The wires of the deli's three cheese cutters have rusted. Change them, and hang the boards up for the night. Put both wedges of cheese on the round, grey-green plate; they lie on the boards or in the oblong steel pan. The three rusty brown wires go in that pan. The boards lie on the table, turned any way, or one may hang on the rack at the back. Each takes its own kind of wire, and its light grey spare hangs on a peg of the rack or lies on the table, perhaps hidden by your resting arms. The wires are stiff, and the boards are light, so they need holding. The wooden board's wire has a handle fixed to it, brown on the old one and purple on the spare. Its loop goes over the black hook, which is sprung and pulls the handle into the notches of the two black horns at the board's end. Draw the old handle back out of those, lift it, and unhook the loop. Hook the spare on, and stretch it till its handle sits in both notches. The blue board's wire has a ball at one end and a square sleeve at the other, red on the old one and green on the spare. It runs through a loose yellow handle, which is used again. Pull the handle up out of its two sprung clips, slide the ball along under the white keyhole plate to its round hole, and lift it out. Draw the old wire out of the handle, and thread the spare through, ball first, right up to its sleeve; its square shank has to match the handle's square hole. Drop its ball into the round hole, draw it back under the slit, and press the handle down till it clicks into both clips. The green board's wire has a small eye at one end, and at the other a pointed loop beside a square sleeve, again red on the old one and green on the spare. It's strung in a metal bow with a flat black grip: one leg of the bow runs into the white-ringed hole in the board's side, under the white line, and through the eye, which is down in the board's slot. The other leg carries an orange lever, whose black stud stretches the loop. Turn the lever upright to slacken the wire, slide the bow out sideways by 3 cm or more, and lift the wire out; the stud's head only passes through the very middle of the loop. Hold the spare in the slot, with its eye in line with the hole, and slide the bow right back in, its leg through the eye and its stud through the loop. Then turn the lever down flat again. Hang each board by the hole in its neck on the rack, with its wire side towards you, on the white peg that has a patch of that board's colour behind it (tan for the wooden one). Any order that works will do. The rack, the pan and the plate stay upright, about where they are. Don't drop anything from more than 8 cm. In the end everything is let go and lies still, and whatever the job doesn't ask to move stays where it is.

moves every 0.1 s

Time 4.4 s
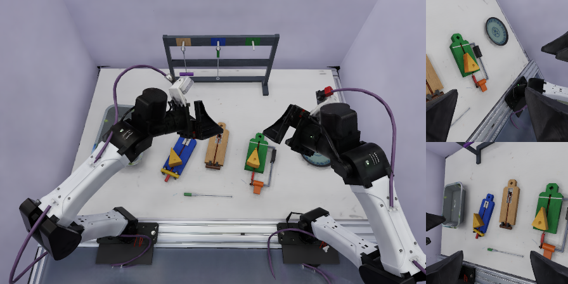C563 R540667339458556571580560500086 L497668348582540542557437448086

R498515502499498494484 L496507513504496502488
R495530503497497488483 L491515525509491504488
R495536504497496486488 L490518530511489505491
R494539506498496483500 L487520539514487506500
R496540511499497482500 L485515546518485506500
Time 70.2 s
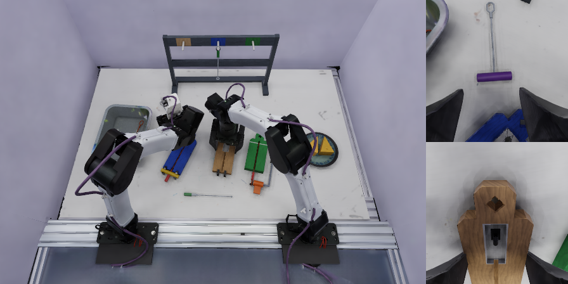C563 R510742364502600508598499482072 L459730389463554575590502543071

R493503486491500505490 L502503507503495501500
R493503486491500505490 L501501505503496501500
R493503486492500505490 L501500505503496501500
R493503486492501505490 L501501505502496501500
R493503486492501505490 L501501505502497501500
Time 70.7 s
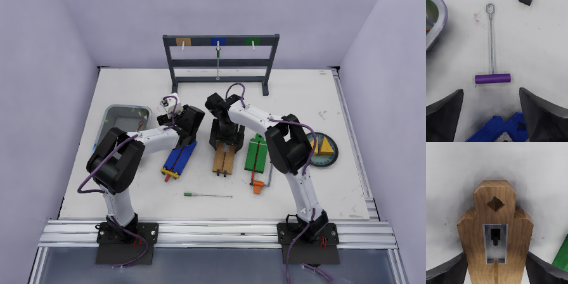C563 R510742364502600507598499482072 L459730390462554575589501545071

R493503486492501505490 L501501504502497501500
R493503486492501505490
R493503486492501505490
R493503486492501505490
R493503486492501505490
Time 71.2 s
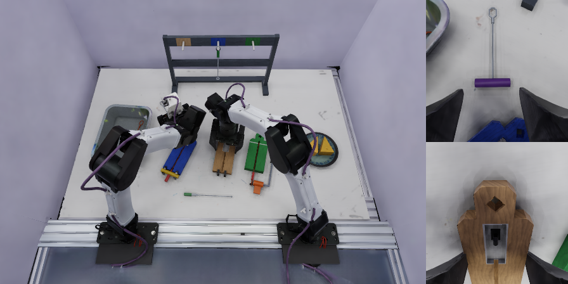C563 R510742364502600507598499482072 L459730391459552575588501547071

R493503486492501505490
R493503486492501505490
R492503486492501505490
R493503486492501505490
R493503486492501505490
R493503486492501505490
R494503489494500504490 L499509502499501501500
R495503491495500504490 L498515506
R496503492496500503490 L497517507499502501500
R497503494497500503490 L496516508
R498502496498500502490 L496512508
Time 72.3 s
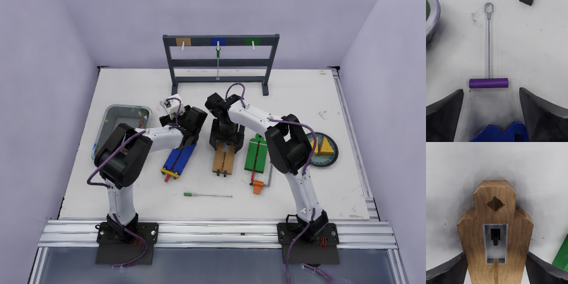C563 R510742364502600507598499482072 L460734392459551575588502547071

R499502497499500502490 L494513507
R500502497 L493513504
R500502497 L493513503
R500503497 L493513502
R500503497 L492515503
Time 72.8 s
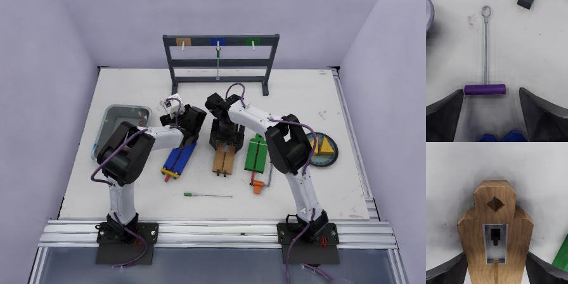C563 R510742364502600507598499482072 L459736394459550576588501547071

R500502497 L491517503497502499500
R500502497 L492515501497502500500
R500503497 L494512499497502500500
R500503497 L495510498497502500500
R500503497 L495509497497502500500
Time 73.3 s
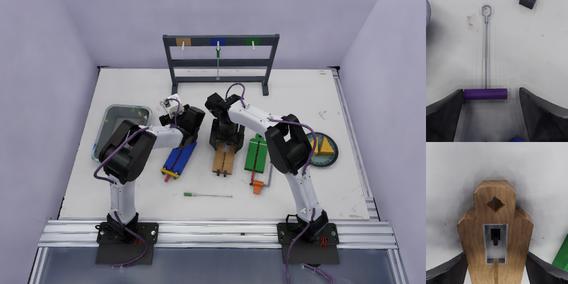C563 R510742364502600507598499482072 L458737396459550576588501547071

R500503497 L495509497497502500500
R500502497 L495509497497502500500
R500502497 L495508497497502500500
R500503497 L497505499
R500502497 L499502500
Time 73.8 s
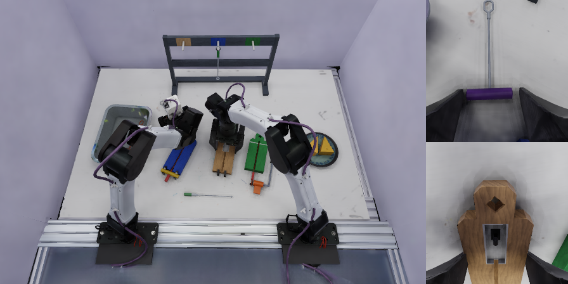C563 R510742364502600507598499482072 L457739395460552576589502546071

R500503497
R500503497
R500503497
R500503497
R500502497
R500502497
R500502497
R500503497
R500503497
R500503497 L500501499500500500460
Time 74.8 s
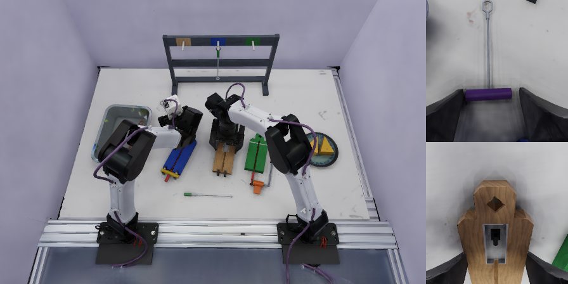C563 R510742364502600507598499482072 L457739395461552576589501545066

R500502497 L500501499500500500460
R500502497 L499501498500500500460
R500502497 L499501498500499500460
R500503497 L499501498500499500460
R500503497 L499501498499499500460
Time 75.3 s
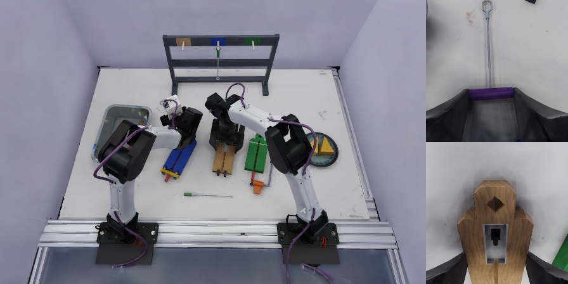C563 R510742364502600507598499482072 L457739395461552576589501545055

R500502497 L499482496
R500503497 L498463494499500500490
R500503497 L497452476499502500490
R500502497 L498441464502505499490
R499502497 L500443458505506498490
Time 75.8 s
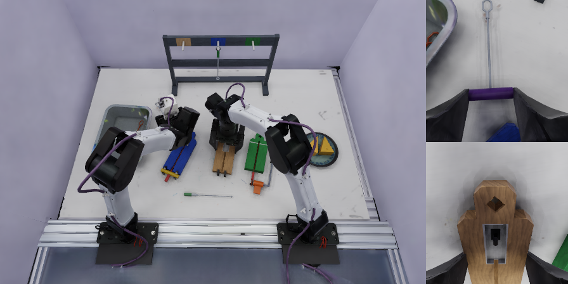C563 R510742364502600507598499482072 L454730387461554575590505543055

R500503497 L502453457504506498490
R500503497 L503463461503506499490
R500503497 L502469462502506499490
R500502497 L503470460502506499490
R500502497 L505468460503506498490
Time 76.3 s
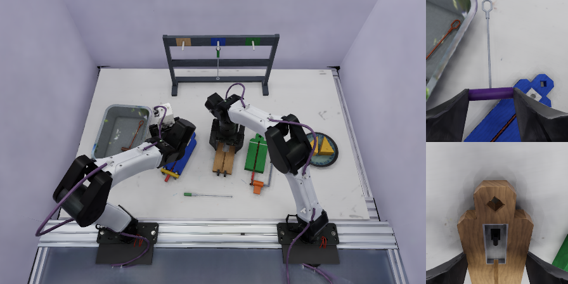C563 R510742364502600507598499482072 L454720372469554578594505535055

R500502497 L508470460504506498490
R500502497 L508474459504506499490
R500502497 L507477458503505500490
R500503497 L509479458503505500490
R500503497 L510480459504505500490
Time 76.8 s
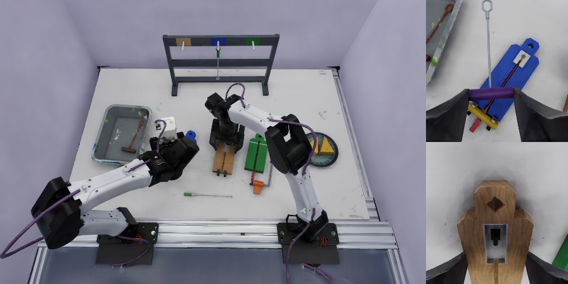C563 R510742364502600507598499482072 L460713353482556581598503519055

R500502497 L511481459504505500490
R500502497 L514483462505505499490
R500503497 L517484464505505499490
R500502497 L521483467506505497490
R500502497 L527484472507505496490
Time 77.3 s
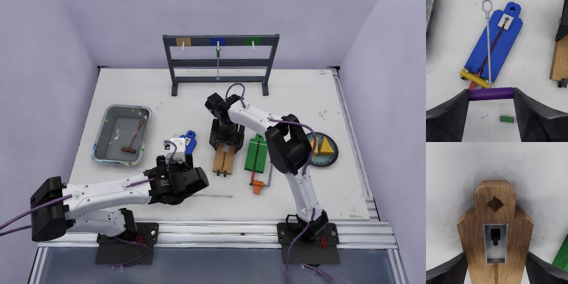C563 R510742364502600507598499482072 L467713336493558581600506504055

R500502497 L531489476507505496490
R500502497 L534493478506505496490
R500502497 L538497484506506495490
R500502497 L542498489507506494490
R500503497 L545501492507507493490
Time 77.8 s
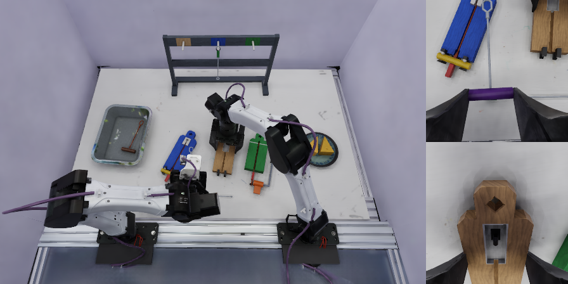C563 R510742364502600507598499482072 L477718325501558581599509493055

R500503497 L550504498507506492490
R500502497 L554505503507506491490
R500502497 L556507507506506491490
R500502497 L557506514506507491490
R500502497 L557506520506508491490
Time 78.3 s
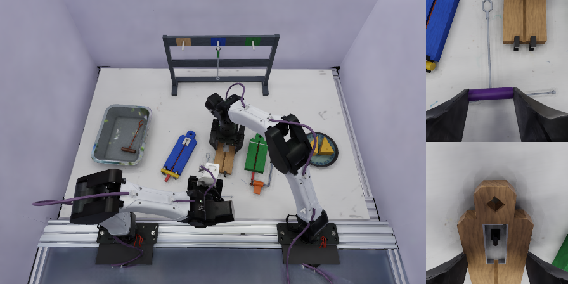C563 R510742364502600507598499482072 L490728324508557582598509485055

R500503497 L551501521505507491490
R500502497 L542496528505504491490
R500502497 L533492530504503492490
R500503497 L528490531503502493490
R500502497 L524489523503502494490
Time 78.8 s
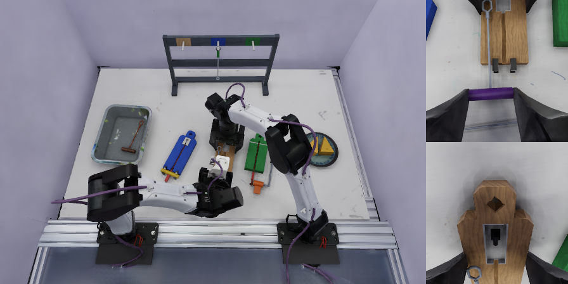C563 R510742364502600507598499482072 L498732333511556582598506482055

R500502497 L522489519503503494490
R500503497 L521488516503503494490
R500502497 L520488518503502494490
R500502497 L517489518503501495490
R500502497 L517490516503501495490
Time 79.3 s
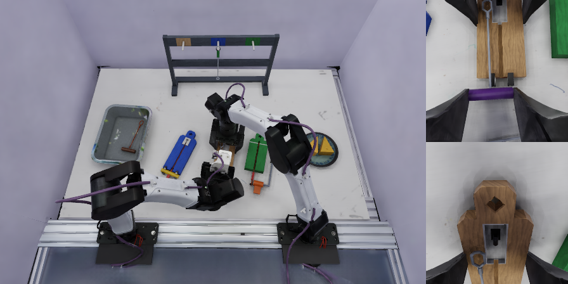C563 R510742364502600507598499482072 L500732338513556582598506480055

R500502497 L517489515503501495490
R500502497 L517488515503501494490
R500502497 L517487515503501494490
R500502496 L517487513503500494490
R500503496 L516487513503499493490
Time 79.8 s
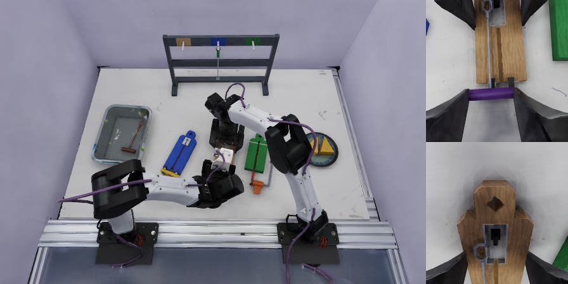C563 R510742364502600508599499483072 L501733339514556582597507478055

R500502496 L516487512503499493490
R500502496 L516487512503498493490
R500502496 L516487512503498493490
R500502495 L515487512503498493490
R500502495 L513488510503498493490
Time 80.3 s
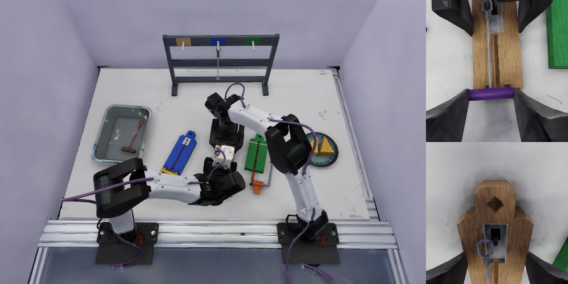C563 R510742364502600508599499484072 L503732341514555582598505480055

R500502495 L509490504502500495490
R500502495 L506493499
R500502495 L503495498
R500502495 L502496497
R500502495 L501497498
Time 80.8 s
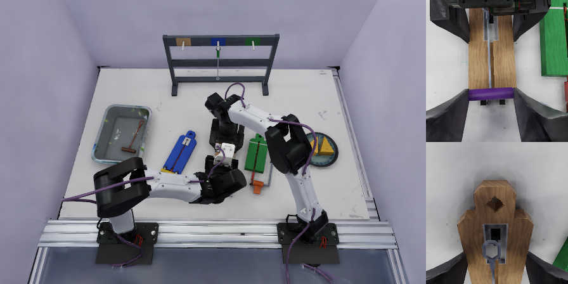C563 R510742364502600508599500484072 L505730343516553583598501480055

R500502495 L500497498
R500502495 L499498498
R500502495 L499498498
R500502495 L499498499
R500502495 L499498499
R500502495 L499498499
R500502496
R500502495
R500502495 L498502499
